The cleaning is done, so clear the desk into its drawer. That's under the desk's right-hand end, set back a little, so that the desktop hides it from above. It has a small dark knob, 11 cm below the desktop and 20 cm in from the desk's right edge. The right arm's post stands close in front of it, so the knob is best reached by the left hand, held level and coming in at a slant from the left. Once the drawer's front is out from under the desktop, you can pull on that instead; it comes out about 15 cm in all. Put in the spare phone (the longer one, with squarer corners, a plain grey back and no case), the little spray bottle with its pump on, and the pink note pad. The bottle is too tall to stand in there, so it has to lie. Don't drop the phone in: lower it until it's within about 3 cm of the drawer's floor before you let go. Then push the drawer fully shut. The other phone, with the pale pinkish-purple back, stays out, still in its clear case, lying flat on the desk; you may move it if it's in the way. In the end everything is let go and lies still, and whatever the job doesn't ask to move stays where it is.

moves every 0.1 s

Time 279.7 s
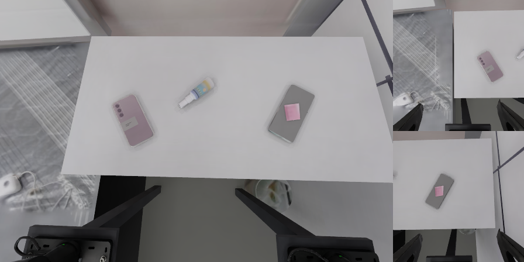C578 R590522262502588548600500496092 L412521264501587549600500497092

L510506496501503499500
L520512493503506498500
L540522484506512497495
L556528478508516495495
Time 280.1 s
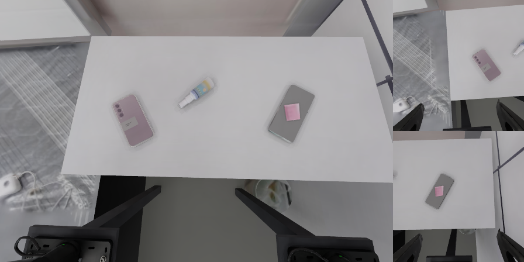C578 R590522262502588548600500496092 L420527262506585552599500488088

L567534472508519493493
L569537471508518492495
L568541471507518492494
L565542471507516493500
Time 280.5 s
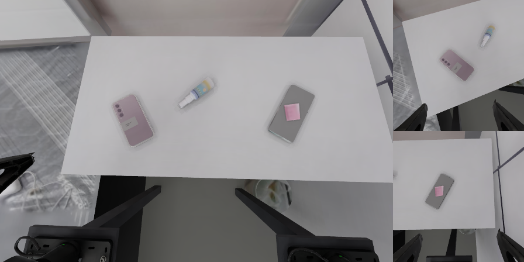C578 R590522262502588548600500496092 L445540253529577557592495460080

L562543472506515494494
L560543472506513495495
L558542473506512495494
L557544474506512496500
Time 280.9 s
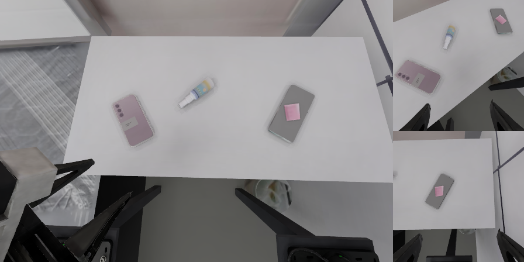C578 R590523262502588548600500496092 L470553243550567555578493438073

L556543476507512496494
L556545476507513497495
L556549476507513498494
L556550475508514499500
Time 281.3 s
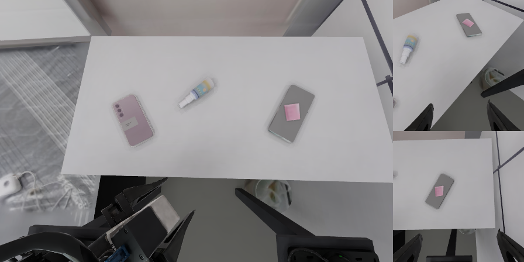C578 R590523262502588548600500496092 L494566234566556549564493423065

L554554477508513499493
L552559479508513499495
L550561484509512498493
L548566486509511499495
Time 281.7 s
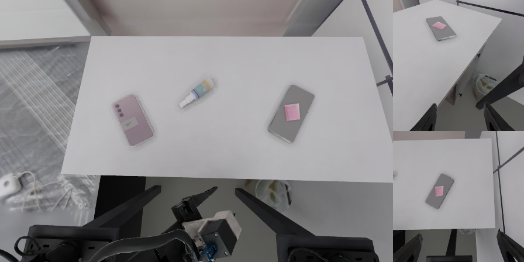C578 R590523262502588548600500496092 L515584228578545544551494414056

L546570489509509498492
L551566492509507495495
L556560495509506492493
L556558497509505491495
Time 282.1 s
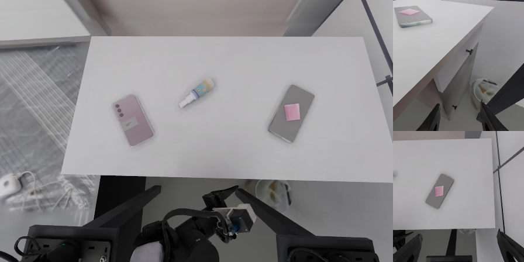C578 R590523262502588548600500496092 L533607226585534540544497410046

L558549502510502489494
L560542506510499488500
L562529508511495486500
L562520510511492485500
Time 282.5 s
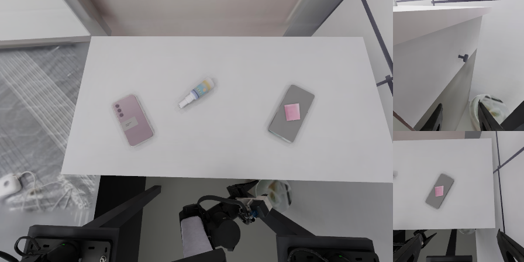C578 R590523262502588548600500496092 L554622229588516544545498411042

L561510510512489484500
L559506511513487484500
L546506509511488488500
L533507507509489492500
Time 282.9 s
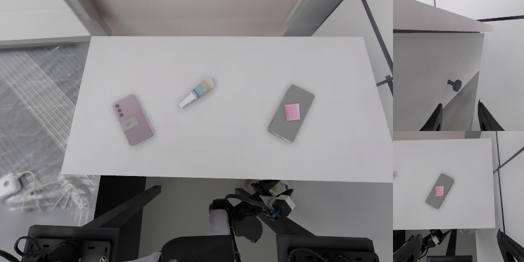C578 R590523262502588548600500496092 L574623232584493554554498416042

L516506504506492496500
L505505501504495499500
L500504498502498501500
L500504497
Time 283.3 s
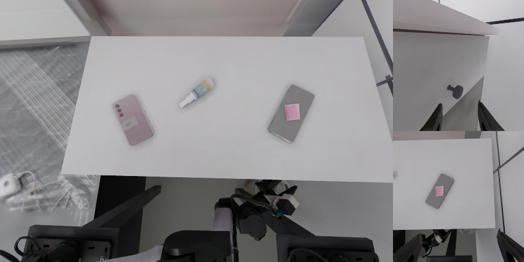C578 R590523262502588548600500496092 L577624234581489558558499418042

L501504496
L501504496
L500504497
L500503498
